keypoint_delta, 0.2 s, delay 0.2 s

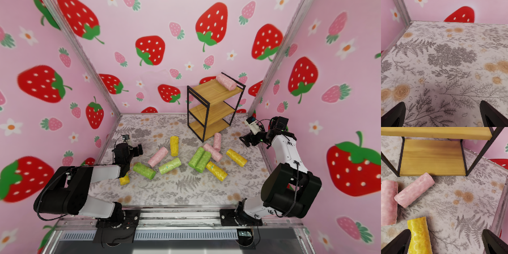R 333 606 440, -31 71 63, 85 -9 52, 85. L -383 715 431, -18 48 86, 98 5 18, 94. Camera 799, 0 77 64, 100 0 0

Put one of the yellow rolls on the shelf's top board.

R509565440506530422492545457 L500500500
